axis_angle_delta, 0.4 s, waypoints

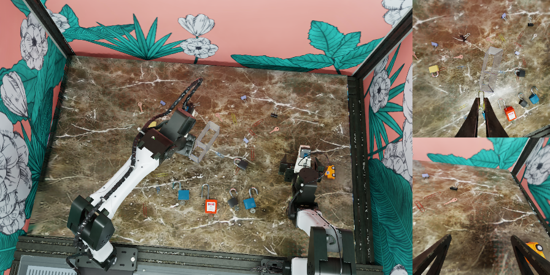R 375 -326 61, 85 -12 -52, -8 -99 11, 97. L 379 71 168, 35 -21 -91, -28 -95 11, 9. Camera 61 -17 1226, 30 2 -95, 8 -100 0

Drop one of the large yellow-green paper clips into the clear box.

right position: 0.0 0.0 0.0
left position: 6.3 -6.9 -1.3; rotation: 0.18 -0.40 -0.90 13.0; gripper: 0.5
